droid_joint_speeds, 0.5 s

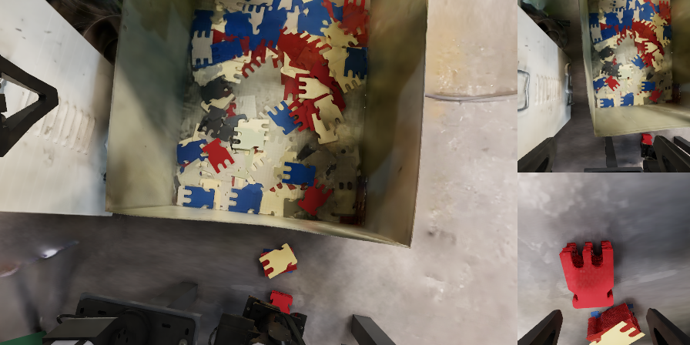R joints 87 141 33 20 1 -84, 8 -2 82, 1 4 -100, 15 99 4, 82. L joints 11 78 98 -84 7 10, 278 259 591, 45 -2 -89, 0 -100 3, 92. Camera 207 4 803, 16 11 -98, 16 -98 -8

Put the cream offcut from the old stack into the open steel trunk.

[-0.62, 0.07, 0.30, -0.26, -0.01, 0.54, 0.11, 0.00, 0.00, 0.00, 0.00, 0.00, 0.00, 0.00]
